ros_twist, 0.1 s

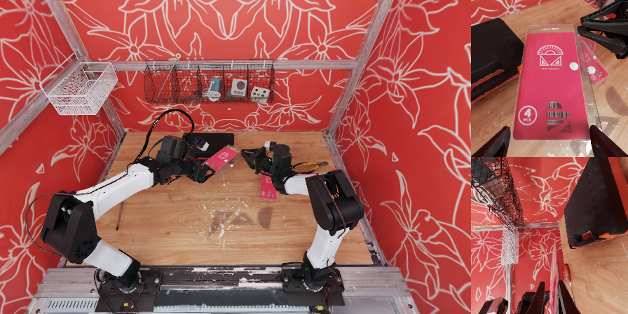R 422 -87 182, 65 75 -14, -9 -10 -99, 14. L 346 66 182, 50 -57 -65, -66 -74 15, 80. Camera -197 -51 848, 67 0 -74, -1 -100 0

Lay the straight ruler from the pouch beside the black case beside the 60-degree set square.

right_twist: {linear: {x: -0.003, y: 0.003, z: -0.003}, angular: {x: 0.00, y: 0.00, z: 0.00}}
right_gripper: {position: 0.014}
left_twist: {linear: {x: 0.000, y: 0.000, z: 0.000}, angular: {x: 0.00, y: 0.00, z: 0.00}}
left_gripper: {position: 0.039}
